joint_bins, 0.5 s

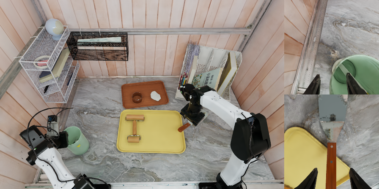R joints 20 102 82 -68 4 69, 315 -200 112, 5 -6 -100, -74 -67 0, 54. L joints 48 54 39 -39 26 32, 222 442 150, 67 10 -73, 14 -99 -1, 44. Camera -120 62 880, 63 -1 -78, -1 -100 0

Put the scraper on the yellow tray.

127 133 108 153 128 128 152 129 129 128 129 128 128 127
